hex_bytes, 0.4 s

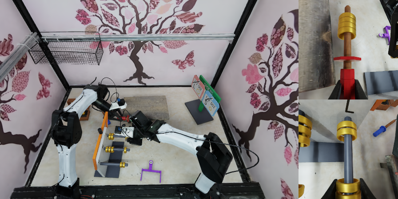R -110 754 371, -61 77 19, 6 -20 98, 36. L -164 756 491, 70 68 -22, -10 -20 -97, 20. Camera 889, 0 77 64, 100 0 0

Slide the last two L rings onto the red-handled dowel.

8008027F78067F97FDAF6800800800800800800FFF
